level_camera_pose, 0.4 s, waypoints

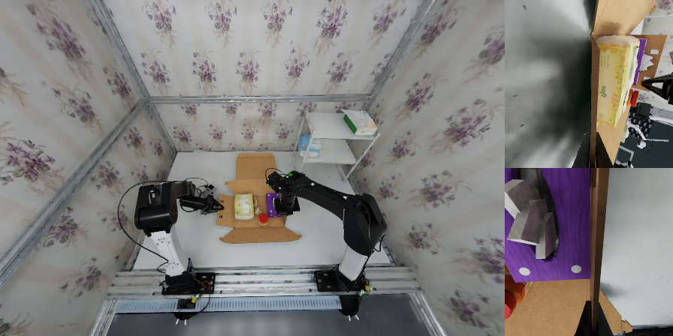R 157 708 311, 7 100 -7, 100 -7 3, 3. L -153 751 361, 88 47 1, 47 -88 2, 3. Camera 788, 0 77 64, 100 -1 0
R539677328507600493600493503003 L462688340588547501547412502003

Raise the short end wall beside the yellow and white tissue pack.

R539677328507600493600493503000 L465683340574567501567426501000
